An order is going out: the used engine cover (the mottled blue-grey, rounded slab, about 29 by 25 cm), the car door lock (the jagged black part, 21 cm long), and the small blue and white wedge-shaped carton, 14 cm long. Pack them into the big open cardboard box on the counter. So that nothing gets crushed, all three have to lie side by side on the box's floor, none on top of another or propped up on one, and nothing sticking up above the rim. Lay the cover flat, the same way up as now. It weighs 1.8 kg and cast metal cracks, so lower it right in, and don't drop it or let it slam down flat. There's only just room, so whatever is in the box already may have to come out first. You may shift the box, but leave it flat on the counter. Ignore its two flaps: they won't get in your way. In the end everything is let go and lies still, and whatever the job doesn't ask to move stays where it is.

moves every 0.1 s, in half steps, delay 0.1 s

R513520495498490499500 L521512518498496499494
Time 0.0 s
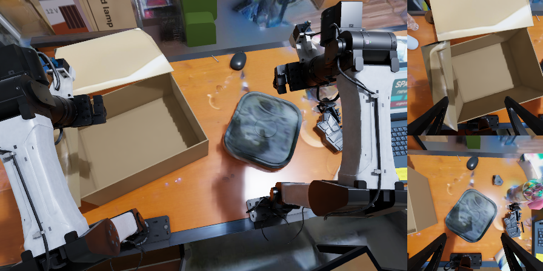C564 R556619347492589545598499518094 L420622323494590543599499517095

R527540491495480495500 L543524535495494497494
R536554487492472494500 L557532548493492498500
R528548487495466495500 L547532548493486498500
R520538489499462496500 L534526545496482499500
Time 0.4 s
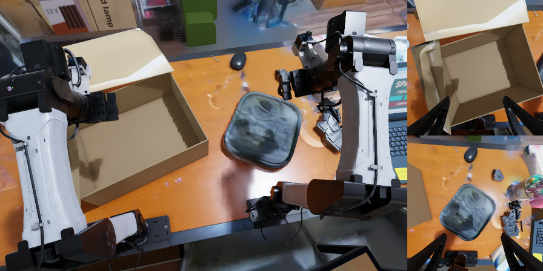C564 R563628346492592539597498524094 L430626329496592539599498515090

R516534490499462496500 L531522542498480499493
R516534490499464496500 L535522541498482499493
R516536490499464496500 L537522542498482499493
R518540487497464497500 L537520542498482499500
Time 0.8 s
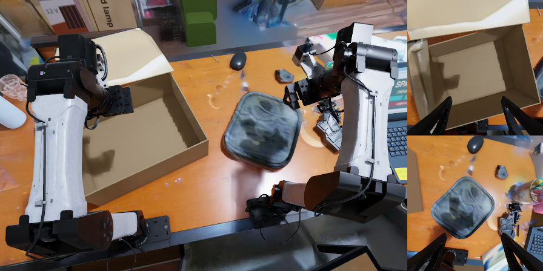C564 R567634345489593536593496537094 L436631334494594535598498520082

R518540487495464497500 L538518544500482498495
R518542489496464499500 L538514546500484500500
R520548489494464499500 L543512551502484500494
R521556487491462498500 L546514555502484500495
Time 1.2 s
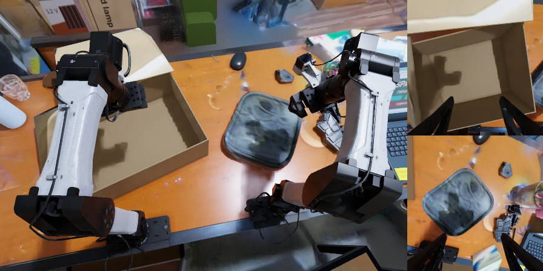C564 R572640343488594532587495549094 L444636340493595530597499524076

R523558486491460498500 L550516554500482498493
R523558486491458498500 L550518554498482499495
R525558486491460498500 L550518554498482499493
R525558486491460498500 L551522549498482499495
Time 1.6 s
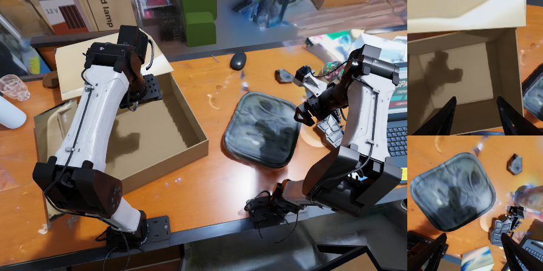C564 R578649342487596525578495562094 L453640349493596527596499529067

R525558484491460498500 L550524545496482499494
R527558483491460498500 L552524543494482499500
R530562480489458498500 L555526546494482499493
R532562478489458497500 L554528543492484500494
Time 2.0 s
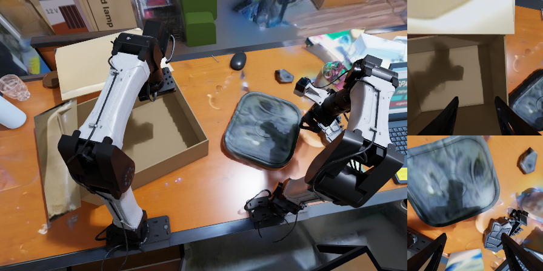C564 R584658341486597520567495574094 L462645358493597525594498534060

R521548478489466498500 L538522528492486500500
R516544480491468498500 L532520521492486500495
R514538480491472498500 L526516514494488499500
R513540478490474500500 L529516516494490501500
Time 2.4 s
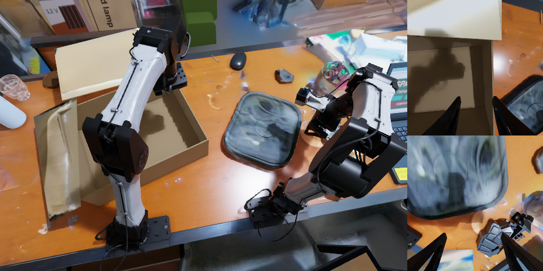C564 R589665340487598515555495583094 L469648364493597523592497539053

R507530480488482503500 L520514507494492501500
R504526481490484502500 L518514506494492501500
R502522481490486502500 L513512503494492501500
R501524479491486504500 L514510505496494501500
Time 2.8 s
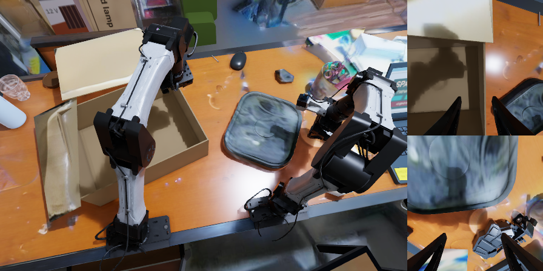C564 R592668340488598513549494587094 L473650366494597522591497542053

R499524478489488505500 L514512505496496501500
R497524478489488505500 L513514503494496501500
R497522478489488505500 L514512505494496501500
R497522478489490505500 L515512504494496501500
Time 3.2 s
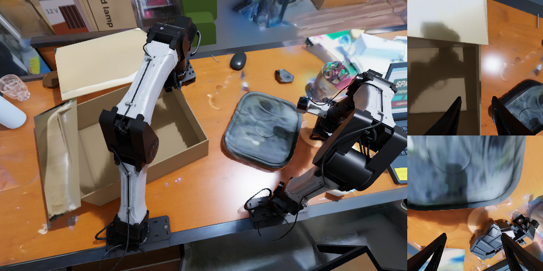C564 R593670339489599512545495589094 L475651368494597522590496543052

R494520477489492507500 L512512499494496501500
R490516478489494507500 L507510494494496501500
R489512480489494507500 L502508491495496503500
R487510481489496507500 L502506491
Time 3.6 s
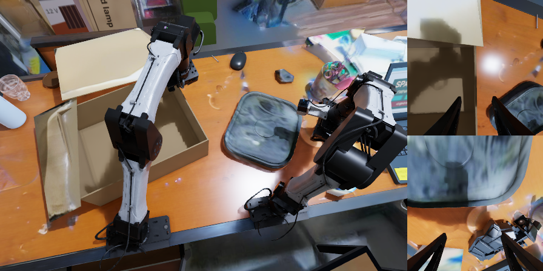C564 R594671339489599511543495590094 L476652369494597521590496544052

R487510481490496509500 L502504493
R487510481490496509500 L501506494
R487508481492498508500 L501506496
R487504482493500506500 L497504495
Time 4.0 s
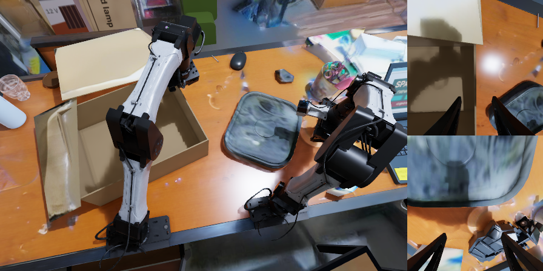C564 R594673338488599508541497591094 L476652369493598520590497544052

R489500488495500505500 L498502499
R492498494
R497498497
hold
